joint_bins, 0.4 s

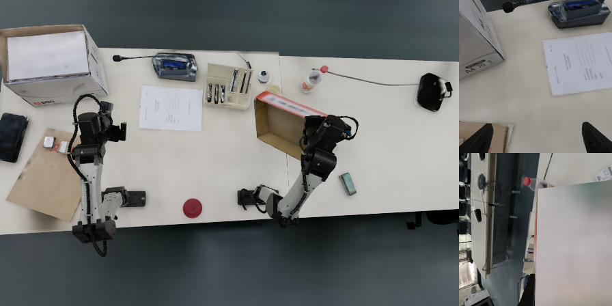R joints -22 79 121 -85 -3 66, 273 -410 423, 70 -22 -68, -71 -16 -69, 5. L joints 6 63 62 -51 10 12, 296 312 225, 63 -10 -77, -17 -99 0, 94. Camera 9 8 1331, 15 -14 -98, -1 -99 14

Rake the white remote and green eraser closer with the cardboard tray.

149 135 112 128 107 158 0 128 128 128 128 128 128 255
